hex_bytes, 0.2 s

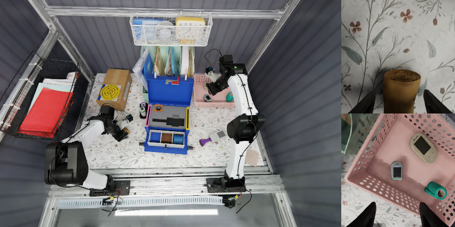R 269 682 514, -3 95 31, 85 -13 51, 61. L -279 830 293, 18 97 15, 68 -2 -73, 70. Camera 850, 1 89 46, 100 -1 0

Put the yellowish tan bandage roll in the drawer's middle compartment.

8098378D38007F37F95548008008008008008003F4
